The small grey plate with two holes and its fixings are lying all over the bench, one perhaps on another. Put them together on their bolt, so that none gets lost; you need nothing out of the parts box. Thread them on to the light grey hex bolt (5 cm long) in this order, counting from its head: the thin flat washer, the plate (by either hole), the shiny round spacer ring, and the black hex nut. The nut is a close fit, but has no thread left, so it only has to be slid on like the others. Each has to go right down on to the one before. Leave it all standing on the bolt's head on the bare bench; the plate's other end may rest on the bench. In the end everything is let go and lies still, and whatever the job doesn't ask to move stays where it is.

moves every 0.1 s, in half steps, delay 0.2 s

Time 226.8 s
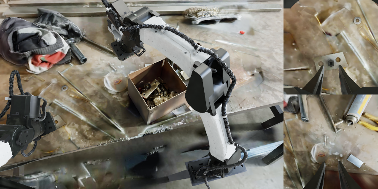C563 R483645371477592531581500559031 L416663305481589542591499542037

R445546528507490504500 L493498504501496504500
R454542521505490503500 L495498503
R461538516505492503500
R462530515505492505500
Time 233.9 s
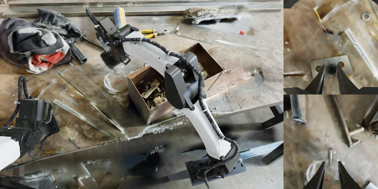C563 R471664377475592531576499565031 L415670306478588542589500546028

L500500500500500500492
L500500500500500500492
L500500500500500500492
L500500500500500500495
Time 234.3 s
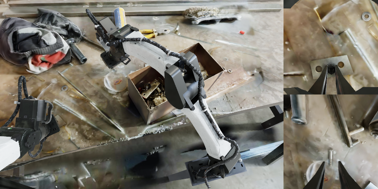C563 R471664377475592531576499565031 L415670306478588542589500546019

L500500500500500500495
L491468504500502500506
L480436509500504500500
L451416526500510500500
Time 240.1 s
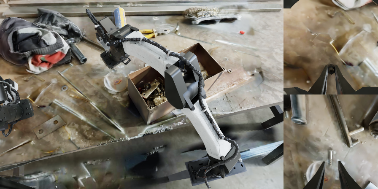C563 R471664377475592531576499565031 L391669322484587547595500532019

L507522480493500498500
L507522480493500498500
L507522480493500498500
L507522480493500498500
L506520484
L504512491
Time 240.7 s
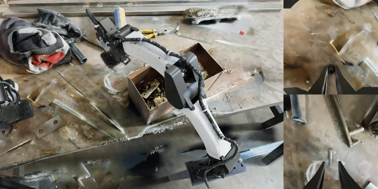C563 R471664377475592531576499565031 L391670321484587547595500532019

L501506496
hold
hold
hold
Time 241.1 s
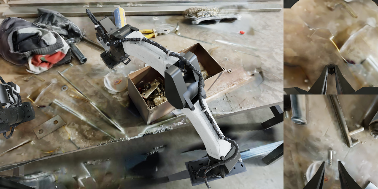C563 R471664377475592531576499565031 L392671320485588545595500532019

hold
hold
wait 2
L501502498
L501502498
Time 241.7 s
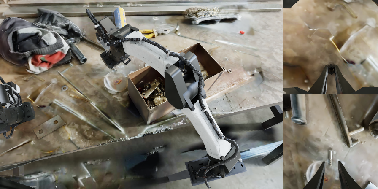C563 R471664377475592531576499565031 L392671320485588546595500532019

L501502498
L501502498
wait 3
R500514498
R500526498
R500528498
R502536493
R502534493498498499500
R502536491
R502534491
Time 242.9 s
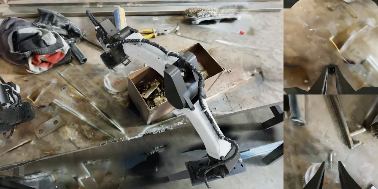C563 R470666377474591532576499565031 L392671320485588546595500532019

R502534491
R502532491
R502532491
R502530491
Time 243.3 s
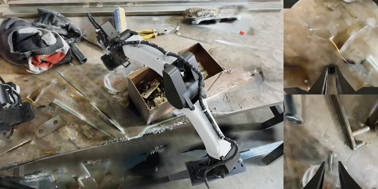C563 R470668377474591532576499565031 L392671320485588546595500532019

R504532491
R505532488
R505528488
R504526489
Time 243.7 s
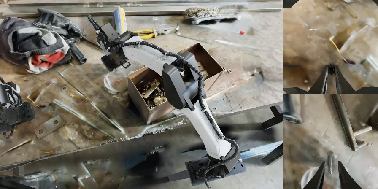C563 R470669377473591532576499565031 L392671320485588546595500532019

R505524488
R504524489
R505524488
R505524488
R505524488
R505524488
R505524488
R505524488
R505524488
R505524488
R505524488
R505524488
R504520491
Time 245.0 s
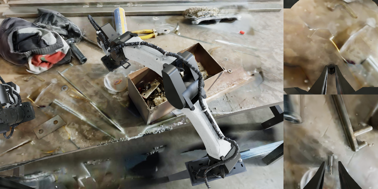C563 R470670377473591532576499565031 L392671320485588546595500532019

R502514493
R499510494
R499510494
R499508496
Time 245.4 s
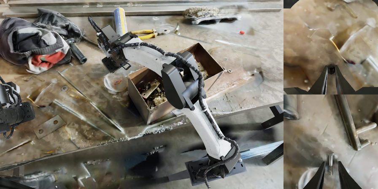C563 R471672377474591531576499565031 L392671320485588546595500532019

R499508496
R499508496
R499508496
R499508496
R499508496
R499508496
R499510496
R499512496
R501512498
R501512498
R501512496
R503512495
R503512495
R503512495
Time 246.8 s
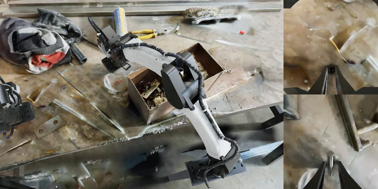C563 R470672377473591532576500565031 L392671320485588546595500532019

R503512495
R503512495
R503512495
R503512495
R503512495
R503512495
R503510495
R503510495
R503510495
R503506495
R503500495
R503500495498500499495 L500500500500500500517
R503502495498500499495 L500500500500500500517
R505502495500500498490 L500498502502500501512
R505502497499500496490 L497494505
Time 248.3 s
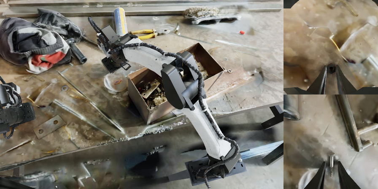C563 R470672377473591531576500565028 L392672319486588544595499532029

R508502498499500496490 L497494505
R507502496499500496491 L495494505
R510502498499502496492 L495494505
R510502498499502496494 L495494505
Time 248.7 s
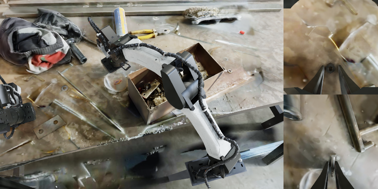C563 R469672376472591531575501566013 L393672319486589544595499532036

R512502499499502496495 L495494505
R512502499499502496495 L495494505
R512502499499502496495 L495494505
R510472489499496496505 L492460502505496503500
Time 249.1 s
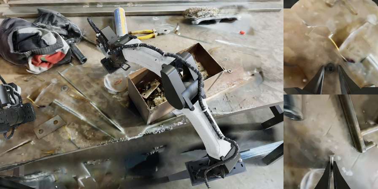C563 R469672376472591531575501566007 L393672319486589544595499532036

R505442478499490496500 L488426501505494503500
R500430459499480496500 L478398495505490503500
R494416440499472496500 L465374500512486505500
R487406429500468498500 L458370504516484508500
R479402421500464502500 L453380495514482509500
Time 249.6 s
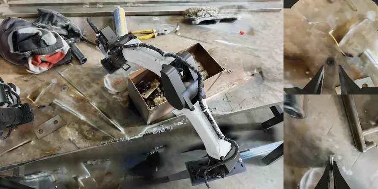C563 R469672374473592529572499570008 L393668316487591540594499533036

R475400422504462507500 L451388485512480507500
R476400426506462509500 L444388480512480507500
R473404422507460511500 L438396482514480509500
R468408419507458511500 L439404484515480511500
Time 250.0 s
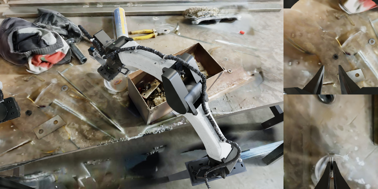C563 R467669362472594520558500581008 L388654314484590541592499539036

R470414425507462513500 L447420486514484509500
R467416423507460513500 L454442499513488509500
R467418422505460513500 L459456508515492511500
R467418432506464515500 L463464517515496513500
